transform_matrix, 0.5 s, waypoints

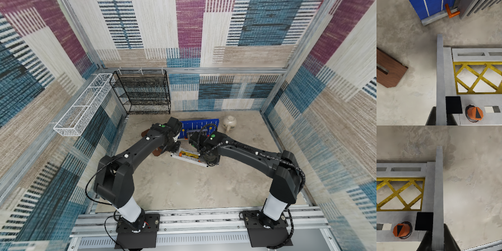R 258 -55 124, 18 -9 -98, -34 -94 2, 10. L 328 142 124, 19 -7 -98, -33 -94 0, 10. Camera -46 56 799, 63 -1 -77, -3 -100 -1
right matrix: 0.922 -0.340 0.183 0.258 -0.329 -0.940 -0.088 -0.055 0.202 0.021 -0.979 0.124; gripper: 0.010
left matrix: 0.924 -0.333 0.190 0.328 -0.325 -0.943 -0.069 0.142 0.202 0.002 -0.979 0.124; gripper: 0.010

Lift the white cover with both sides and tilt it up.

right matrix: 0.934 -0.326 0.148 0.251 -0.324 -0.945 -0.037 -0.046 0.152 -0.014 -0.988 0.129; gripper: 0.006
left matrix: 0.934 -0.329 0.137 0.316 -0.325 -0.944 -0.053 0.150 0.147 0.005 -0.989 0.128; gripper: 0.006
